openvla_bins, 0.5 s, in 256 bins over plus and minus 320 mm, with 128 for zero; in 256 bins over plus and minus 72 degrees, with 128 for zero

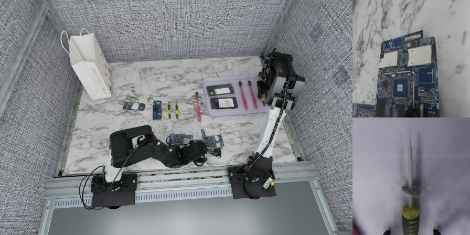R 483 -119 1062, 3 61 80, 100 -5 0, 34. L 148 142 928, 63 -14 76, 14 99 7, 0. Camera 902, -2 -48 -88

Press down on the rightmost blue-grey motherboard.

128 128 128 128 128 128 0 128 128 128 128 128 128 0
